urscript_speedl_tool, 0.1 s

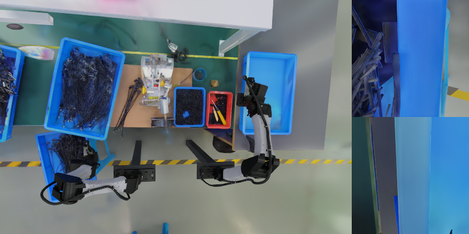R 536 1037 0, 27 94 19, 96 -26 -5, 56. L -355 1332 -353, -27 95 14, 96 25 12, 35. Camera 1099, 15 98 -10, 99 -15 0

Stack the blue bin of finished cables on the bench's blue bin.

speedl(in_tool([0.005, -0.001, 0.024, 0.00, 0.00, 0.00]), a=5) # right
rq_move(158) # right
speedl(in_tool([0.002, 0.003, 0.032, 0.00, 0.00, 0.00]), a=5) # left
rq_move(159) # left
